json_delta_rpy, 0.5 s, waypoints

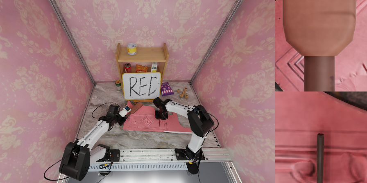R 274 -125 32, 0 2 -100, -7 -100 -2, 33. L 264 169 99, 43 -47 -77, -76 -65 -2, 24. Camera -92 69 894, 62 0 -79, -1 -100 -1

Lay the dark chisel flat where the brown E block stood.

{"right": {"position": {"x": -5.3, "y": -7.1, "z": -6.5}, "rotation": {"roll": -1.7, "pitch": 0.5, "yaw": -0.6}, "grip": 0.37}, "left": {"position": {"x": -1.8, "y": 0.5, "z": -5.5}, "rotation": {"roll": 0.5, "pitch": 0.9, "yaw": -0.4}, "grip": 0.00}}
